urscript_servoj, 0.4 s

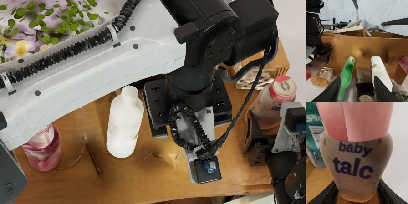R joints 20 137 44 88 -3 0, 467 -129 40, 92 39 -9, 39 -92 0, 64. L joints -43 124 129 -90 3 108, 306 15 191, 3 -9 -100, -48 87 -9, 60. Camera -9 13 759, 51 9 -85, 29 -95 8
servoj([0.3501, 2.3958, 0.7658, 1.5320, -0.0443, -0.0020]) # right
rq_move(81) # right
servoj([-0.7487, 2.1579, 2.2454, -1.5757, 0.0461, 1.8842]) # left
rq_move(92) # left

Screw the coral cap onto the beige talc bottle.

servoj([0.3526, 2.3957, 0.7631, 1.5268, -0.0405, -0.0033]) # right
rq_move(19) # right
servoj([-0.7487, 2.1579, 2.2453, -1.5737, 0.0461, 1.8843]) # left
rq_move(93) # left
